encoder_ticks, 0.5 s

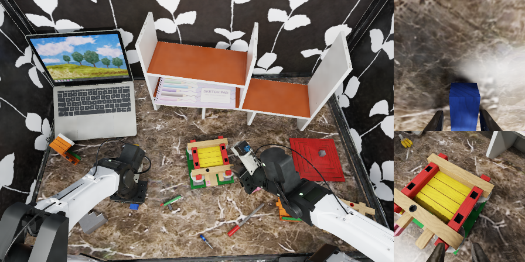R joints 33 71 35 -4 -6 -4, 285 -96 123, 58 50 -64, 64 -77 -1, 31. L joints -18 91 45 -44 -1 -11, 226 233 16, 1 0 -100, -12 -99 0, 41. Camera 22 40 818, 49 -2 -87, -3 -100 1
2427,2855,2446,2001,1981,2003,31,1841,3082,2560,1544,2037,1928,41

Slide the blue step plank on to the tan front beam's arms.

2427,2855,2446,2001,1981,2003,31,1841,3087,2559,1547,2042,1933,36
